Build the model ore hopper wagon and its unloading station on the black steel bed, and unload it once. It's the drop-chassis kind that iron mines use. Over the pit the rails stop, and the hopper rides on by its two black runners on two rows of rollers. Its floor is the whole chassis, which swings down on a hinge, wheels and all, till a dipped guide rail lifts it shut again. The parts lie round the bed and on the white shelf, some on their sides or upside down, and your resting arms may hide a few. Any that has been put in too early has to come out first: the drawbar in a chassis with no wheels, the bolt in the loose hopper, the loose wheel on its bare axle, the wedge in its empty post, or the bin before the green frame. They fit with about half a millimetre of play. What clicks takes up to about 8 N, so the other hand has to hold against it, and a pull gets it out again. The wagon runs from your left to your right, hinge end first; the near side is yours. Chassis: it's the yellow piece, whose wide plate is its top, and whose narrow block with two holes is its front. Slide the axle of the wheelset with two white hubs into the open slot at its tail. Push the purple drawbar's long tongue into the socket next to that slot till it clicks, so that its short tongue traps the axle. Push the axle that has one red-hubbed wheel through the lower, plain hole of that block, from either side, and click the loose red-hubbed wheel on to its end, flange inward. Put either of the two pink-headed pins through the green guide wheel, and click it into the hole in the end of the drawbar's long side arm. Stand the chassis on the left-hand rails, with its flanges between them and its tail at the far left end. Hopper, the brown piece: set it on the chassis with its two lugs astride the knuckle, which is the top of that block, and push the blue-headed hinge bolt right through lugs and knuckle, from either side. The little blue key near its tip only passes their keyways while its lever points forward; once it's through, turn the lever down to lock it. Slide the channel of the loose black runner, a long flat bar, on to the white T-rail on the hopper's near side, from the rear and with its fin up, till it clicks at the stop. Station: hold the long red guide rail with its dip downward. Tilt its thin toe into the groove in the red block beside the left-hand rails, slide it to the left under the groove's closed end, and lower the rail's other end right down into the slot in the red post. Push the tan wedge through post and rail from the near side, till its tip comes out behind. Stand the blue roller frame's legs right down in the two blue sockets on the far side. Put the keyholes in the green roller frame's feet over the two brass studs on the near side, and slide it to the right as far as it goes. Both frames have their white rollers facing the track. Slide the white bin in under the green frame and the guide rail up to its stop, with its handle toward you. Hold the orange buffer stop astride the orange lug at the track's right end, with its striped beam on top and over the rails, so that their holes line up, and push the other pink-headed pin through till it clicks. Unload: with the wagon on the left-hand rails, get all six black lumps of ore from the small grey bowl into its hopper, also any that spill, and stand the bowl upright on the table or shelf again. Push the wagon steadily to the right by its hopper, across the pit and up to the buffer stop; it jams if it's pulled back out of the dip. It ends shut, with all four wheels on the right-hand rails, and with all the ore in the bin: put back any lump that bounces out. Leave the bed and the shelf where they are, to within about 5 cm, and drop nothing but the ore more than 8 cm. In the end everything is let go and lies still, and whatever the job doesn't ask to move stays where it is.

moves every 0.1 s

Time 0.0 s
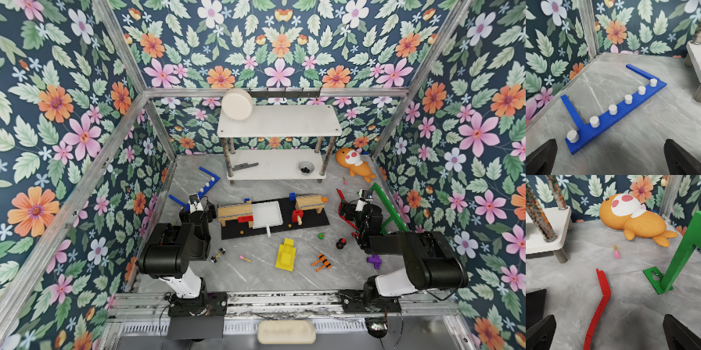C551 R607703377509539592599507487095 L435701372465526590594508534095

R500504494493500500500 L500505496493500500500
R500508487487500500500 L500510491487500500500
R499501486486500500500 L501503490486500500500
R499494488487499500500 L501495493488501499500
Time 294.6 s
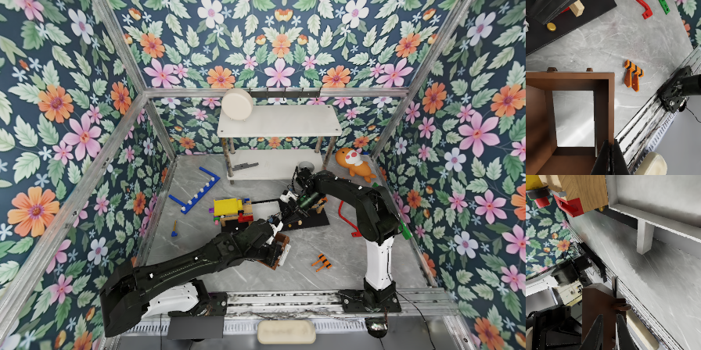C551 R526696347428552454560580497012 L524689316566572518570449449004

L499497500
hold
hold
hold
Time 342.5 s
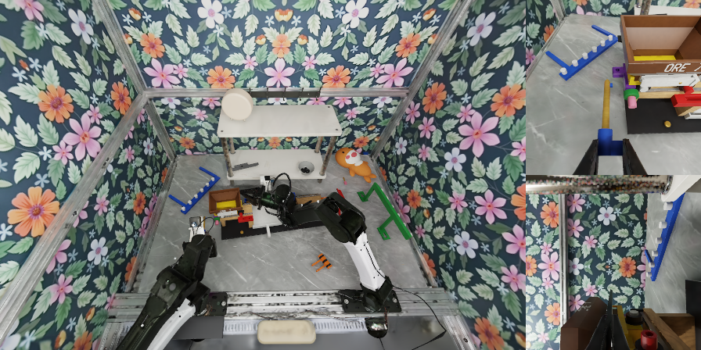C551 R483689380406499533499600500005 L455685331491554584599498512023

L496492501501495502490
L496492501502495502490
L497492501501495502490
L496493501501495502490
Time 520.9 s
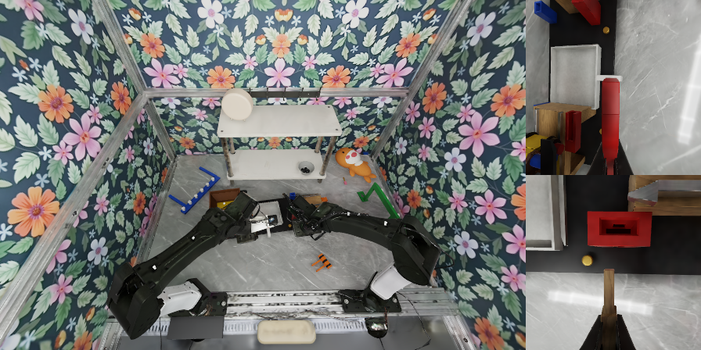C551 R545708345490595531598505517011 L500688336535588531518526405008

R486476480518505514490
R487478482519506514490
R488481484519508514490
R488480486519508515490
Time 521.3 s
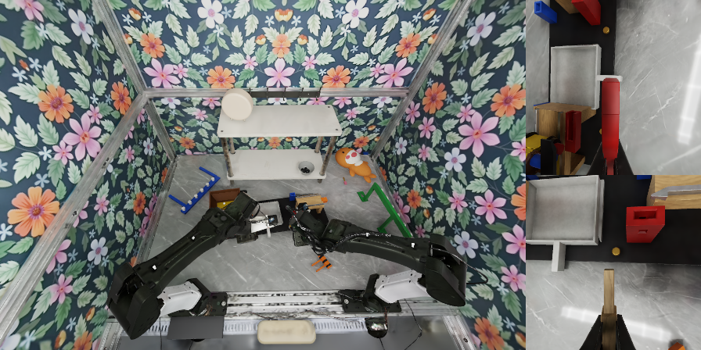C551 R541700338477585548597516519011 L500688336535588531518526405008

R488478488519509516490
R488477488520509516490
R488475488520510517490
R487475488520510517490
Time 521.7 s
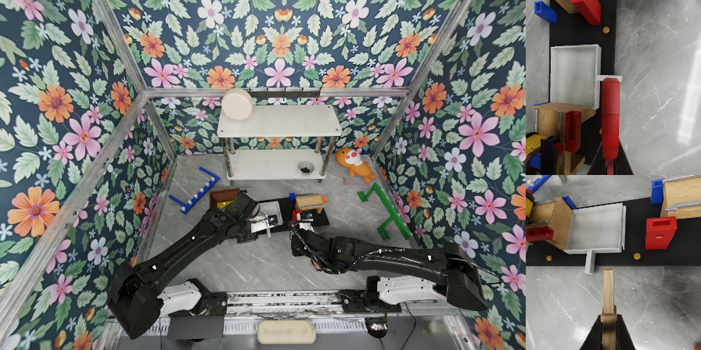C551 R535692331466570562594526521011 L500688336535588531518526405008

R488475489520511518490
R486475492519513520490
R485475495517515523490
R482480497512515523490 L497504492496501502493
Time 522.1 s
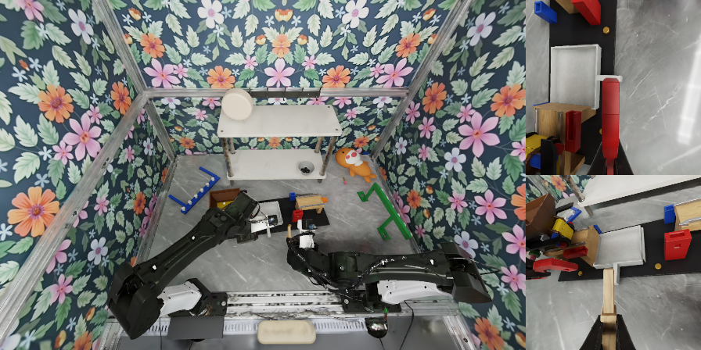C551 R529684326459552575589540521011 L500688336535589531518526405008

R480489496507513521490 L493508484492502504493
R482501494502509514490 L489500481487502506493
R482505492500505510490 L487490482484501507493
R485502494499503508490 L501480497488500505493
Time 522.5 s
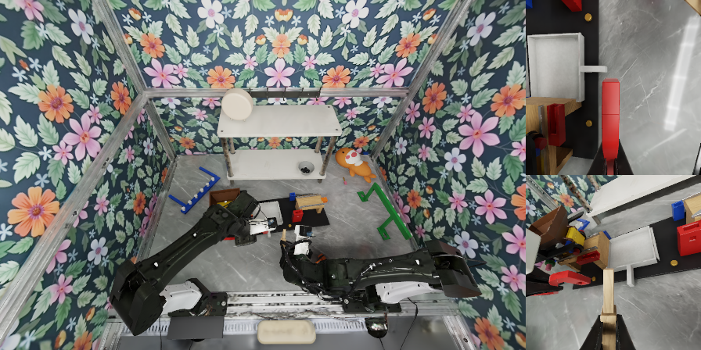C551 R524685323458546578586548517011 L499688332531593520516515403008

R486500496499503507490 L514475511494499502493
R488499497499503507490 L522478518498498501493
R488500497499503507490 L527483521500497501493
R488502497499503506490 L530486522501496501493
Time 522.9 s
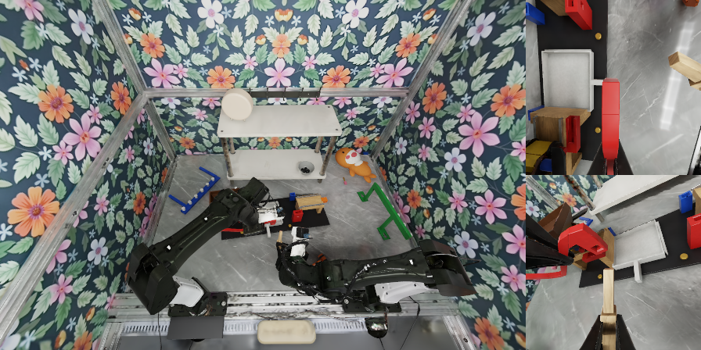C551 R520686322457546577584552516011 L507681338531594517517513402008

R488502497498503506490 L532487525502496501493
R490501498499502505490 L520491519502496502493
R491501498499502505490 L521493518503496502493
R490503498498502505490 L525494517503495503493
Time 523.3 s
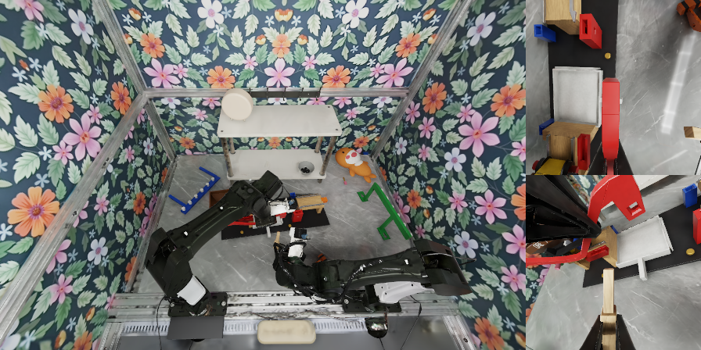C551 R518686321457547577583555514011 L516680344530594519518513403008

R488504497498502505490 L532494520503496502493
R487504496498502505490 L536498520503496502493
R488504495497501505490 L535501518502496502493
R488504496497501505490 L536501516502497502493
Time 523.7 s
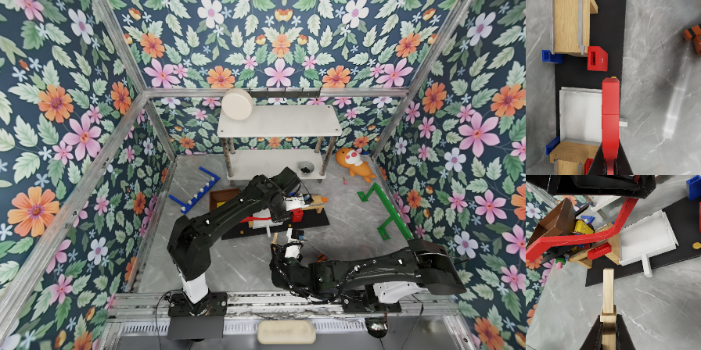C551 R516687321456547577581557511011 L529681349529594520519515403008

R488505496497501505490 L538503514502498501493
R486506495497501505490 L538504512503498501493
R487506495497500505490 L532504510503498501493
R486506494496500505490 L532506512503498500493
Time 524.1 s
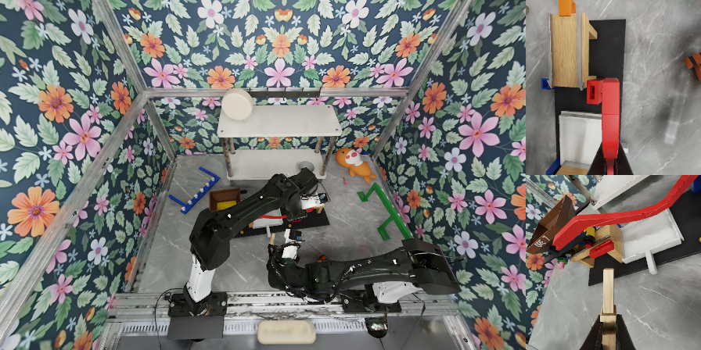C551 R513688320456547576580559509011 L542683351529594520518515403008

R484506494495500506490 L533508515504498500493
R486506494496500505490 L523505514504498500493
R486507493496500505490 L518504518506498498493
R486508493496500505490 L514501523508498496493
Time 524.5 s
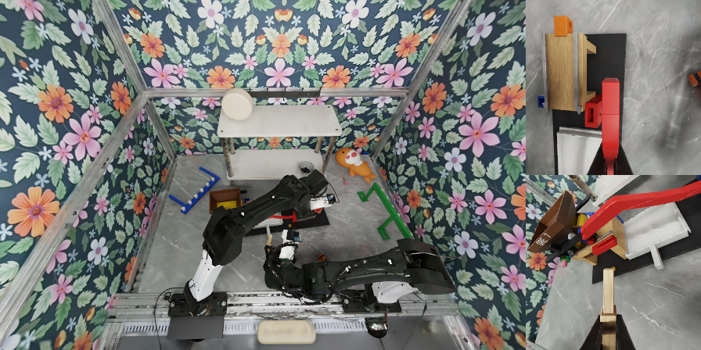C551 R510689320455548575578562507011 L550687354529593521518516403008

R484507493495500506490 L511499525508499495493
R484507493495500506490 L506502523507499496493
R485507493495500506490 L499504518505500498493
R485507493496500505490 L492507514503499501493
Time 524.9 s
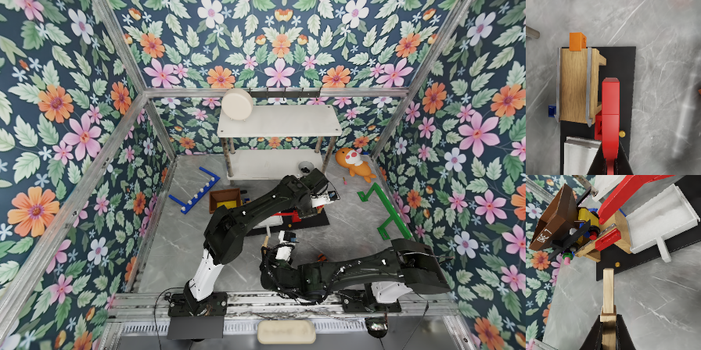C551 R507690319454549574576565504011 L552687358533591525519519404008

R489507494497500504490 L489508511503500502493
R492506495498500503490 L491505511503501501493
R494504496498500503490 L492503511504501500493
R495504496 L492499513505501499493
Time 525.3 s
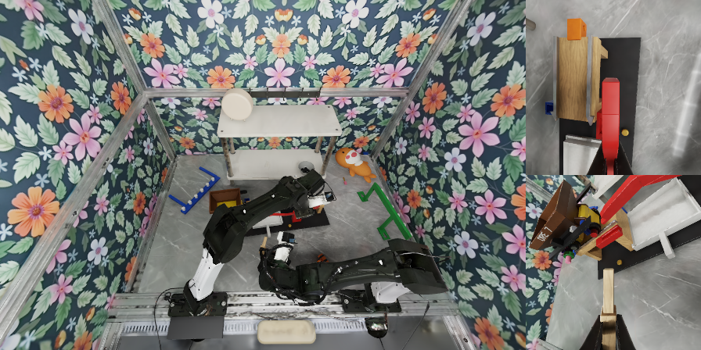C551 R506690318453549573575566503011 L550691359531592525519519404008

R495504496 L492497512505501498493
R495504496 L492494512505501498493
R496504497 L492490512506501497493
R497503498 L492487512506502496493
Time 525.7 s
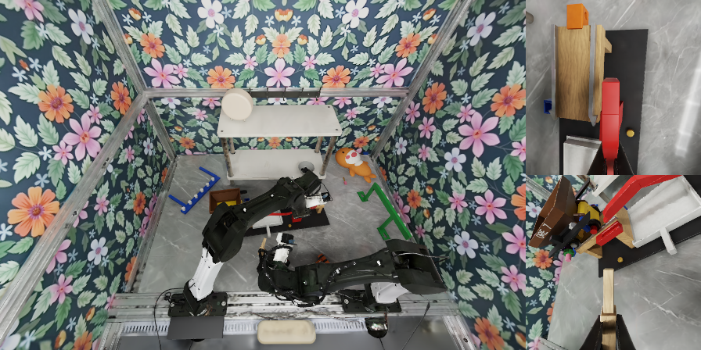C551 R505691318452549573574567503011 L548695361530592525519520404008

L492486510506502496493
L493484510506502496493
L493484510506502496493
L494486509506502496493
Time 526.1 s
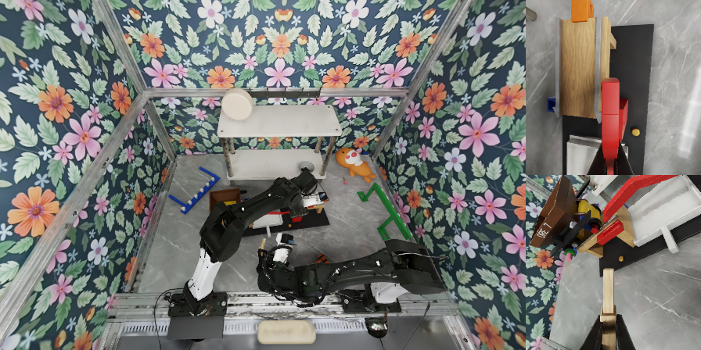C551 R505691317452549573573568502011 L546696363531591526518521404008

L496485511507501495493
L500484513508501493493
L500486510507501494493
L499487507506501495493
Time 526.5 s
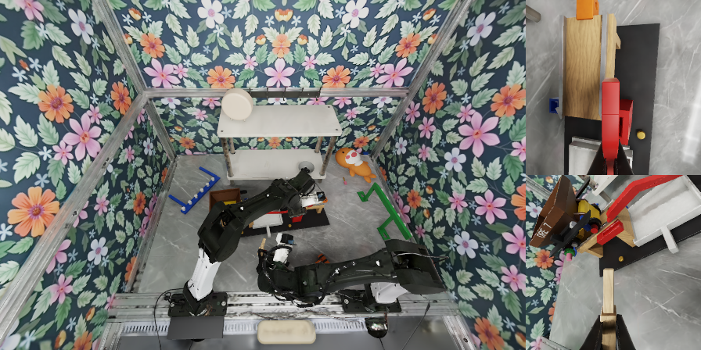C551 R505691317452549573573568502011 L545697364533590528519523404008

L497489504505501497493
L496490503504501498493
L495490503504501498493
L495491503503501498493
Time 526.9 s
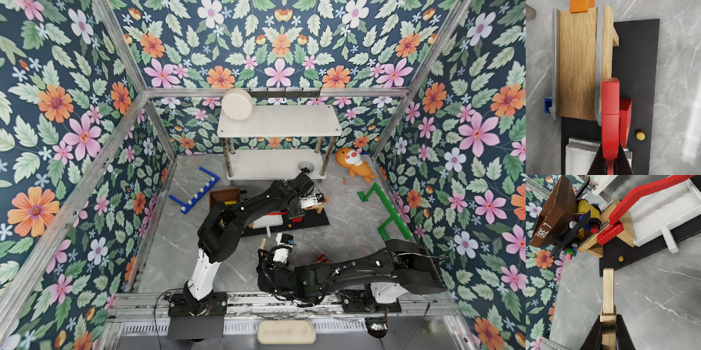C551 R505691317452549573573568502011 L545699364533590528518523404008

L495490503503501498493
L496487504504501498493
L497486505504501498493
L497485505504500498493
L497485505504500498493
L497485505504500498493
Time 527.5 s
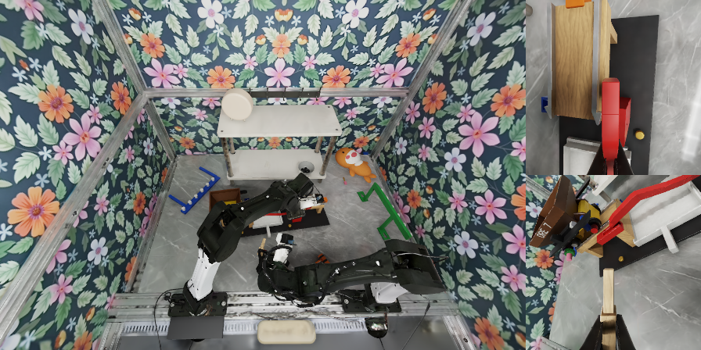C551 R505691317452549573573568502011 L544700364533590527518523404008

L498486504504500498493
L498490504503500498493
L499496502
L499502501
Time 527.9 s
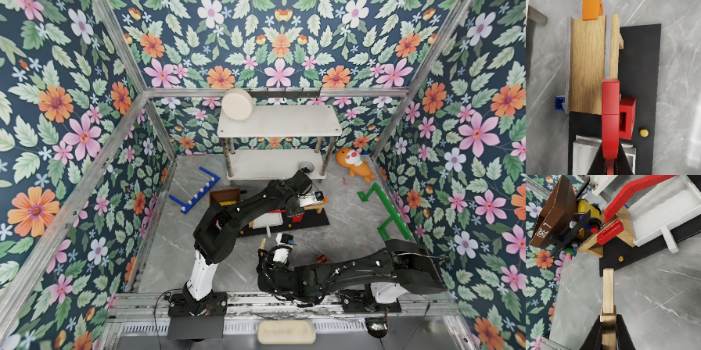C551 R505691317452549573573568502011 L544696365535589530518525405008

L499504500
L499503500
hold
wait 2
L500503503501500500493
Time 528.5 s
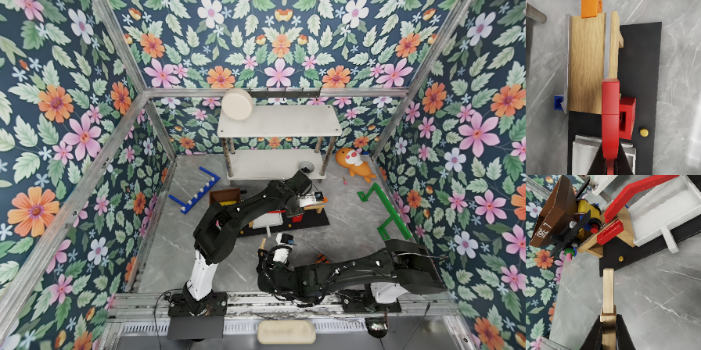C551 R504691317452549573573568502011 L544696365535589530518525405008

L500504505
L499504505501500499493
L498506504
L496509502500499501493
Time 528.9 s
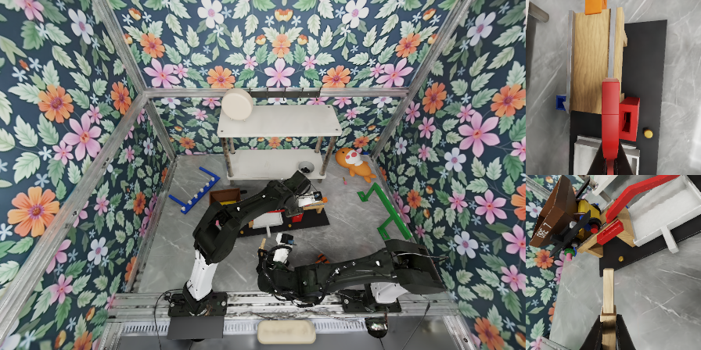C551 R504691317452549573573568502011 L543698366535588531519526405008

L496508501
L499504501
L500502501
hold
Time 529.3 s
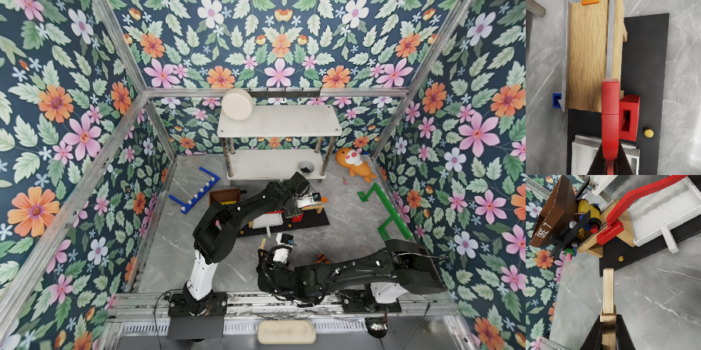C551 R504691317452549573573568502011 L542699366534589531519526405008

hold
L500502501
L500504501
L500505501
L500506500
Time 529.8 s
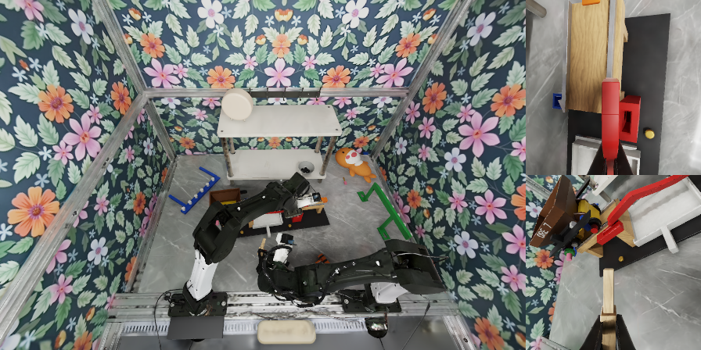C551 R504691317452549573573568502011 L542700366535588532519526405008

L500507500
L500508500
L500506500
L500504501
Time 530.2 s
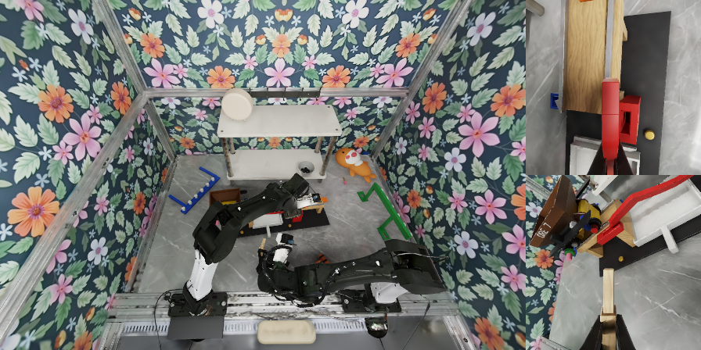C551 R504691317452549573573568502011 L542701366535588532519526406008

L502504498
L503504495
L503504493
L502504492
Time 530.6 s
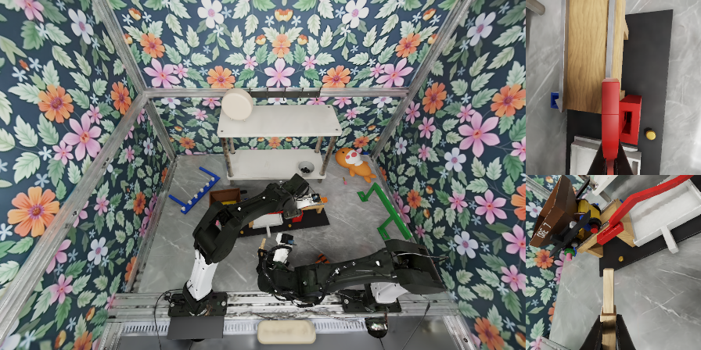C551 R504691317452549573573568502011 L542701366534588533519527406008

L502503493
L503502493
L501503491494501499493
L500503487490502498493
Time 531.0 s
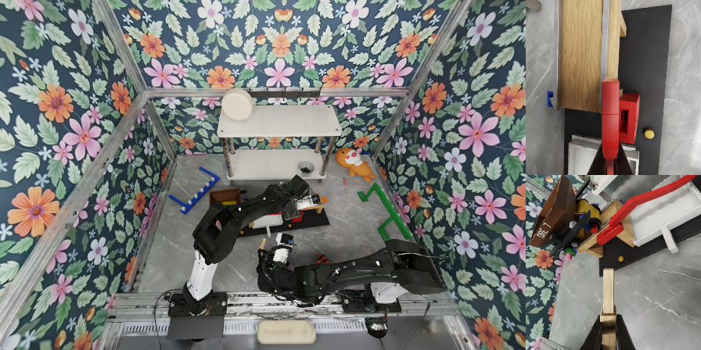C551 R505691317452549573573568502011 L542702365533589532519527406008

L500503487490502498493
L502502487489502498493
L501502488488502498493
L501502489486501498493
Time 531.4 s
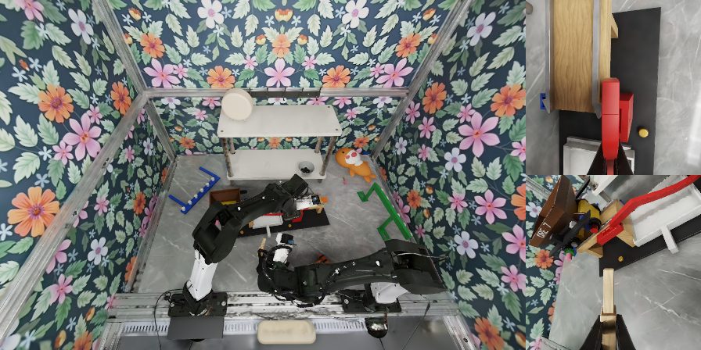C551 R505691317452549573573568502011 L542702364536589527517522404008

L501503489486501499493
L502505489486501499493
L503508490486501500493
L503511491486501500493
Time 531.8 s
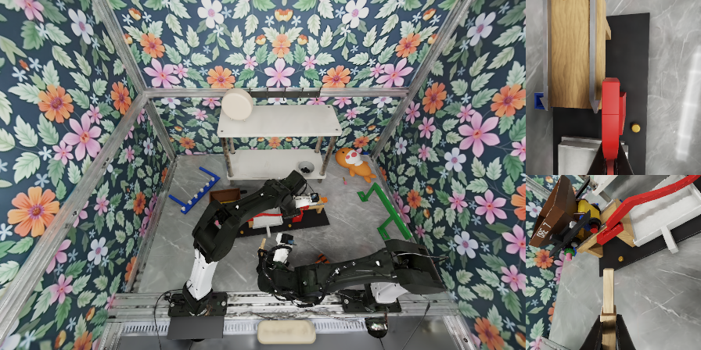C551 R505691317452549573573568502011 L541700363538591520516515402008

L502511492486501500493
L503509495487501500493
L504507498489501499493
L505508500491501499493
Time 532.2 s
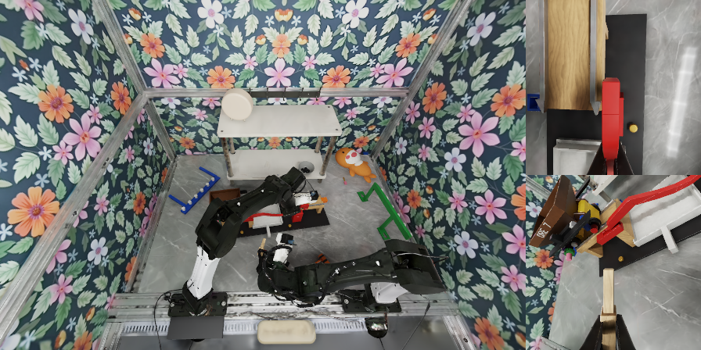C551 R505691317452549573573568502011 L541700364539591514516508402008

L503510499491501499493
L503511498491501500493
L502511498491501500493
L503509496492501500493
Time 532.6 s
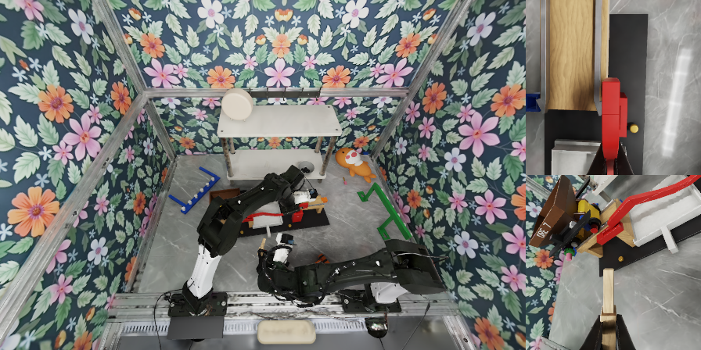C551 R505691317452549573573568502011 L541700365539591511517504402008

L503509496494501500493
L503509497494502500493
L502510499495502500493
L502510498495502500493
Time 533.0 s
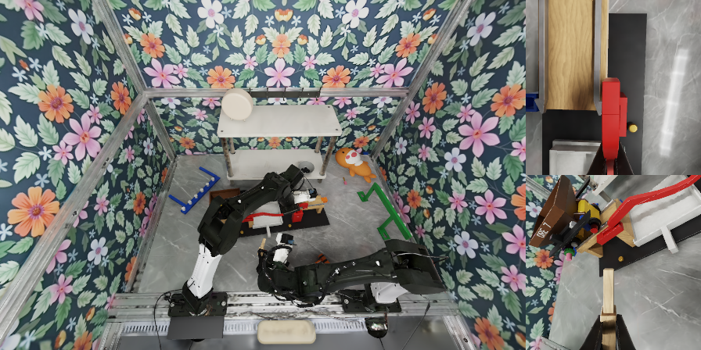C551 R505691317452549573573568502011 L541701364539592509517502401008

L502509499496501500493
L502507499497501500493
L502506499
L502506499
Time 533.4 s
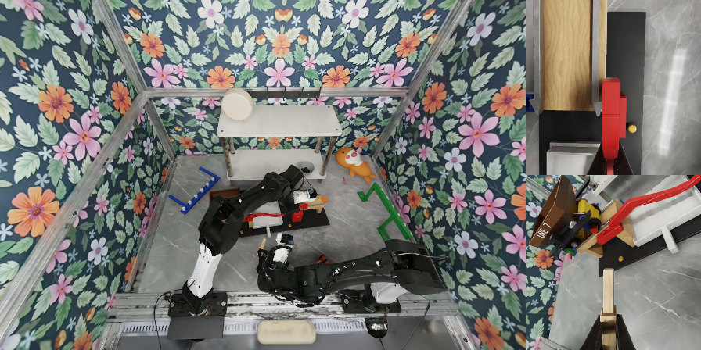C551 R505691317452549573573568502011 L541702364539592508517501401008

L502506499
L502504500
L502501500
hold
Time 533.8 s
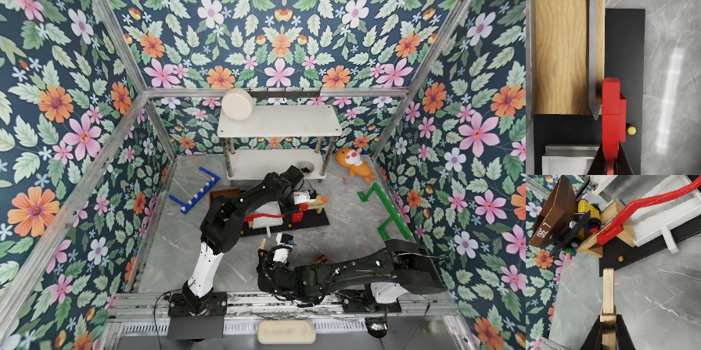C551 R505691317452549573573568502011 L541703364539592506516499401008

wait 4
L498501500
L495501499
L493501499
L491502498
L489502498
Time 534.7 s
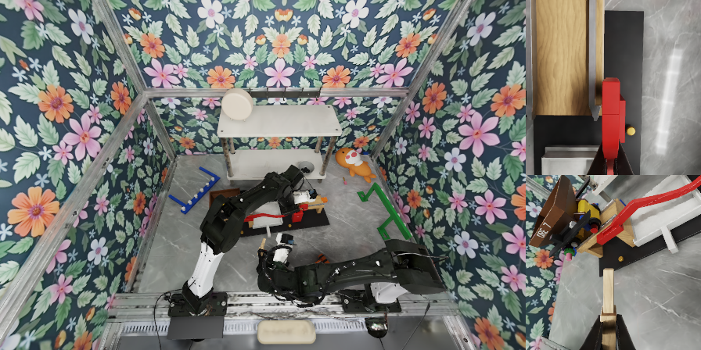C551 R505691317452549573573568502011 L541703364540592505516499401008

L487503497501500501493
L486501497
L487498497
L486497497
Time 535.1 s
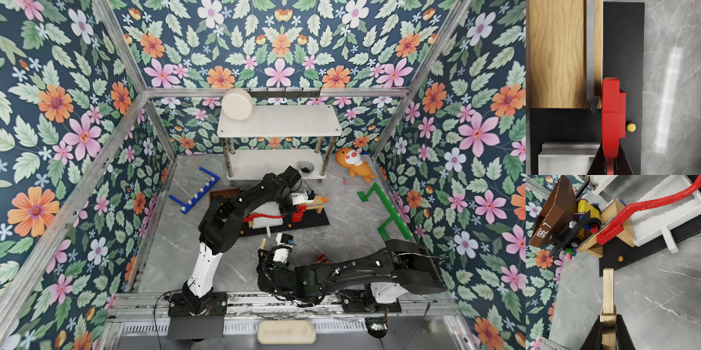C551 R505691317452549573573568502011 L539704364540592505516498401008

L486498497501500501493
L485498497
L484498497
L483498497
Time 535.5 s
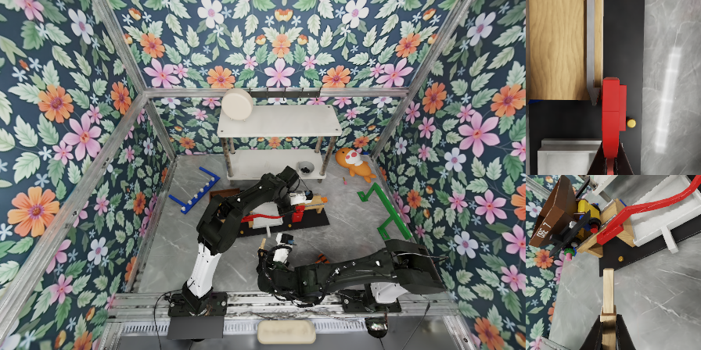C551 R505691317452549573573568502011 L538704364540592504516498401008

L483498497
L486498497502500502493
L488498497502500502493
L489497498502500502493
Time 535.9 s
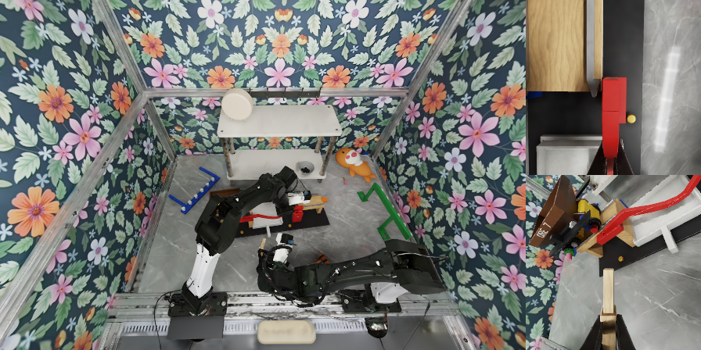C551 R505691317452549573573568502011 L536704363540592504516497401008

L490497498502500502493
L490497498502500502493
L490497498502500502493
L491497498502500502493
L494497499
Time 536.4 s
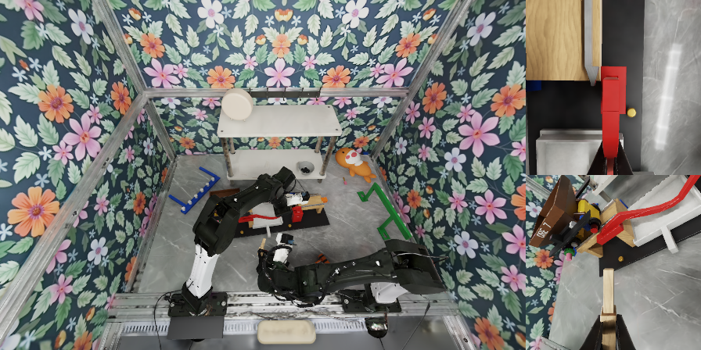C551 R505691317452549573573568502011 L534705363539592504516498401008

L498496500
L498497500
L498497500
L498497500
L499497499
L499498499
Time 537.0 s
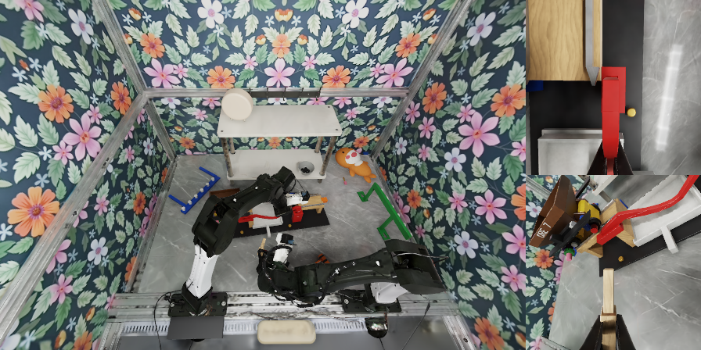C551 R505691317452549573573568502011 L534704363539592505516499401008

hold
hold
hold
hold
